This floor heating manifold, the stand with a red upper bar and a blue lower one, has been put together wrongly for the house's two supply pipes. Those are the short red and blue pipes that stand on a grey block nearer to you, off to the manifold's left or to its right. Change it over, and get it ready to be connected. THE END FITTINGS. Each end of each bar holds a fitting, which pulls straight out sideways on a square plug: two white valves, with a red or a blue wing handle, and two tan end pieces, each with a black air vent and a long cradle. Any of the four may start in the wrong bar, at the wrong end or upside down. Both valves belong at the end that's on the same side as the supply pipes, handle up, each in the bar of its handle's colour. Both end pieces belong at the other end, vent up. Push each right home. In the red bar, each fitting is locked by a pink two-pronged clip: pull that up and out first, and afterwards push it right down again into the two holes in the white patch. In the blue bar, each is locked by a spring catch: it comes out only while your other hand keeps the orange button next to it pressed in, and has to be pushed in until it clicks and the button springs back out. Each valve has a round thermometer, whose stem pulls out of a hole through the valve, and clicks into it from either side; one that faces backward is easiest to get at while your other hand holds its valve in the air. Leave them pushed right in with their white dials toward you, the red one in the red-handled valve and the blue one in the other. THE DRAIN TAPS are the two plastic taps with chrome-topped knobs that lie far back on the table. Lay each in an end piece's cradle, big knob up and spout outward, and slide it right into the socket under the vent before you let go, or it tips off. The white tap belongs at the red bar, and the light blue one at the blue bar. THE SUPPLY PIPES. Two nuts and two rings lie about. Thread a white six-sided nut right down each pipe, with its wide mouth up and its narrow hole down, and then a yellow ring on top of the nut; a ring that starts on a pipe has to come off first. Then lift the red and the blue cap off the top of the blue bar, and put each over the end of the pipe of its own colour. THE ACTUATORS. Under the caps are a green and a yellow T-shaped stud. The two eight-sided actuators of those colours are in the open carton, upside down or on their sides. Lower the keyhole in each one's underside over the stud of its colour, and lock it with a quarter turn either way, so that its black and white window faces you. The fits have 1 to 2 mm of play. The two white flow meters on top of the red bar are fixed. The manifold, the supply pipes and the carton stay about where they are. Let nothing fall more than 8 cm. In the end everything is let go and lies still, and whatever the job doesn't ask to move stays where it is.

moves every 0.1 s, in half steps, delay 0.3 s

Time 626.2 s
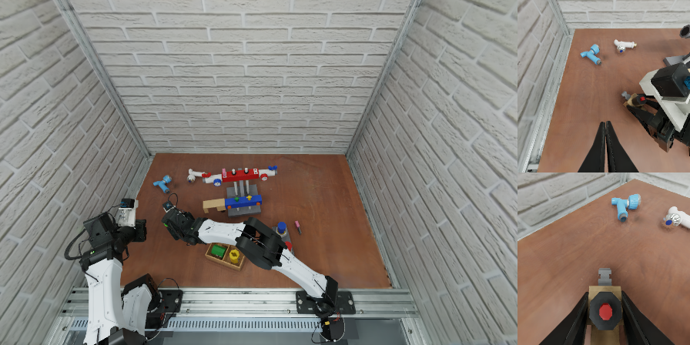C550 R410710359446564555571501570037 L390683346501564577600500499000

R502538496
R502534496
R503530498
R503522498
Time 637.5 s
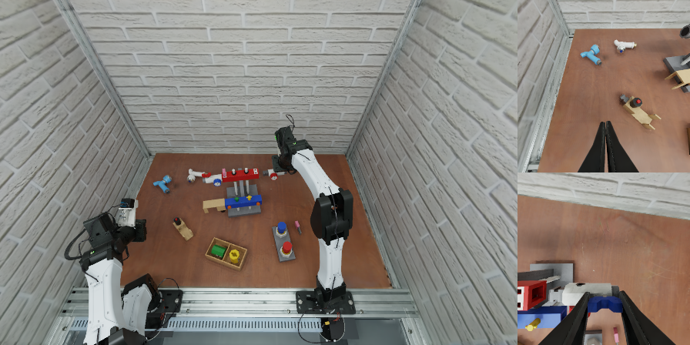C550 R523677407495588547599499513037 L390683346501564577600501499000

R494496506
R496496505
R497498502
hold
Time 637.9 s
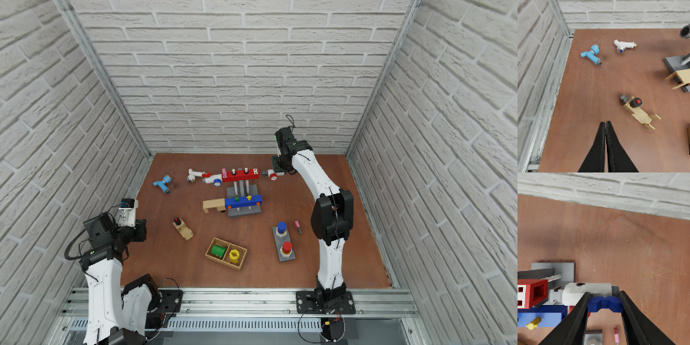C550 R522676407493587548599500514038 L390683346501564577600501499000

hold
hold
hold
hold
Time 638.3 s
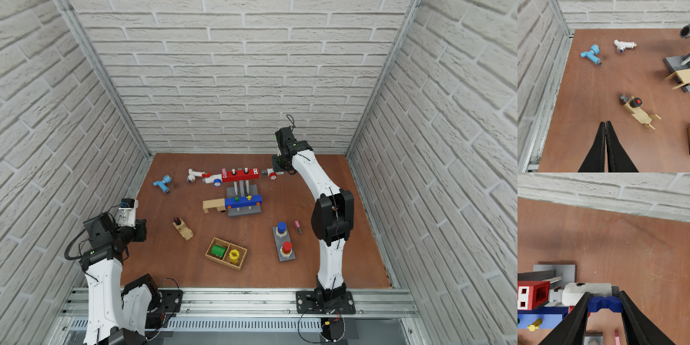C550 R522676407493587549599500514038 L390683346501564577600501499000

R515514491500502496490
R531530481499504494490
R539556456500502493490
R539572441505500492490
R520572436513500502490
R495558445521500508490
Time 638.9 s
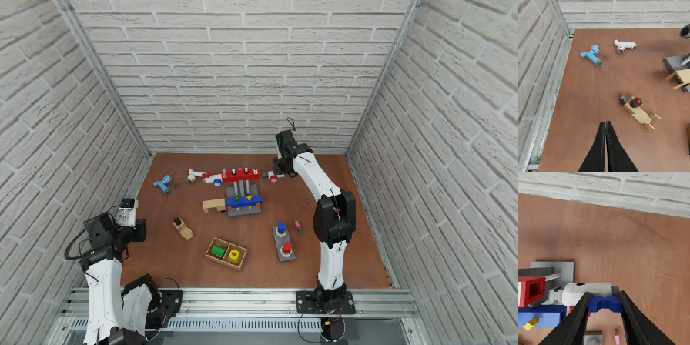C550 R524681403494588547599499514038 L390683346501564577600501499000

R478538460517500509490
R468526466506500506490
R469510488
R483508499
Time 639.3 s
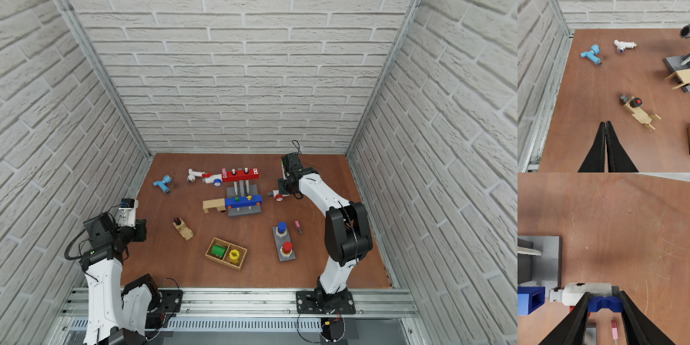C550 R528695387494588547599499515038 L390683346501564577600501499000

R497508502
R501506502
R501508502
R502508499
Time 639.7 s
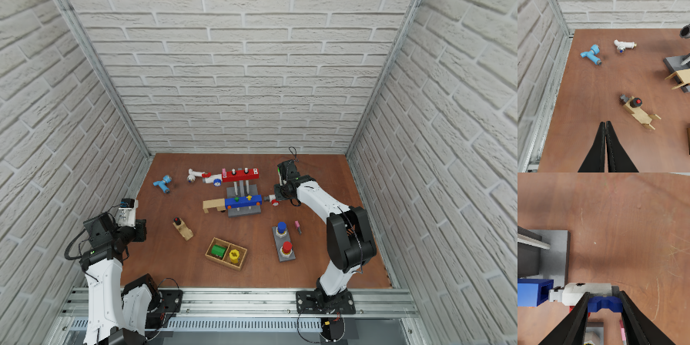C550 R524695386491587549599501516038 L390683346501564577600501499000

R502508499
R502508499
R500506500
R500506500
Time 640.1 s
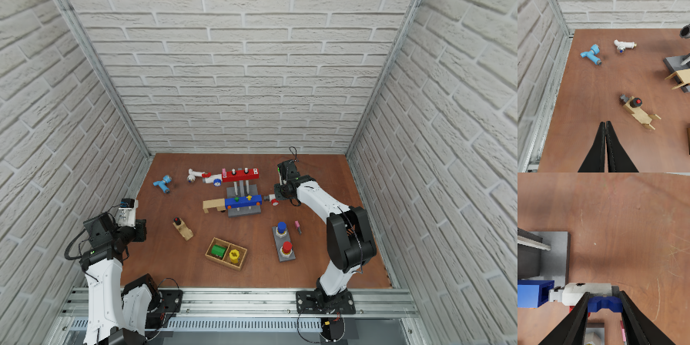C550 R524695386491587549599502515038 L390683346501564577600501499000

R501504502
R501504502
R501506502
R490506499
